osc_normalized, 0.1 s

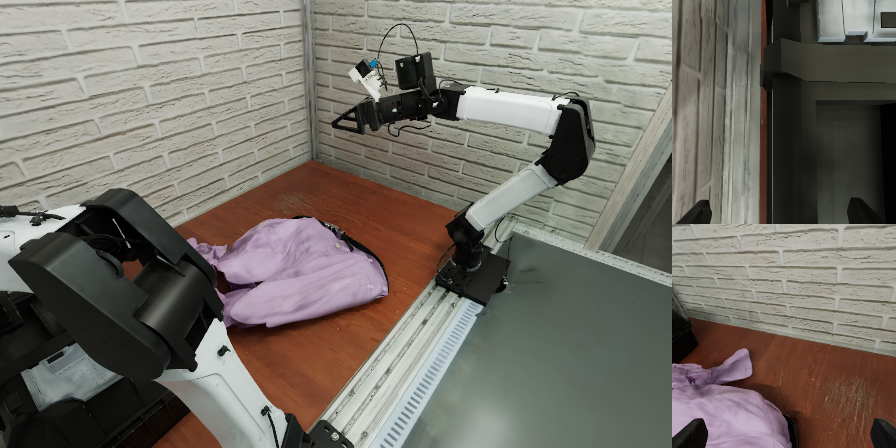R 337 -236 337, 87 42 -27, 40 -91 -12, 90. L 411 497 200, 50 5 -87, 1 -100 -5, 75. Camera -159 406 606, 51 -63 -58, -78 -63 0

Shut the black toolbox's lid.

[0.000, 0.000, 0.000, 0.000, 0.000, 0.000, -1.00, 0.003, -0.001, 0.008, -0.002, -0.008, -0.005, -0.66]
